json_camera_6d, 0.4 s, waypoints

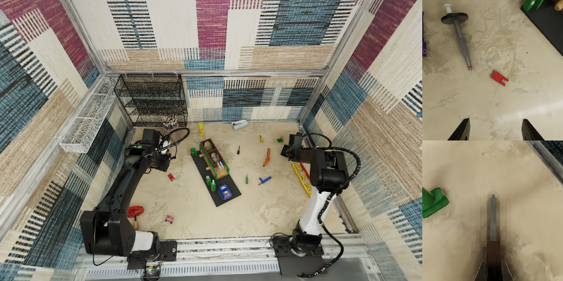R 469 68 1056, 32 0 95, 89 35 -30, 13. L -223 106 816, 3 27 96, 96 27 -11, 50. Camera 889, 0 -63 -78
{"right": {"position": [0.469, 0.068, 1.056], "rotation": [0.333, -0.936, -0.115, 0.887, 0.352, -0.298], "gripper": 0.013}, "left": {"position": [-0.223, 0.106, 0.816], "rotation": [0.291, -0.923, 0.250, 0.956, 0.272, -0.108], "gripper": 0.050}}

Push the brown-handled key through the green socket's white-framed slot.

{"right": {"position": [0.464, 0.050, 1.024], "rotation": [0.335, -0.934, -0.120, 0.887, 0.356, -0.294], "gripper": 0.000}, "left": {"position": [-0.223, 0.105, 0.816], "rotation": [0.290, -0.924, 0.248, 0.956, 0.272, -0.108], "gripper": 0.050}}
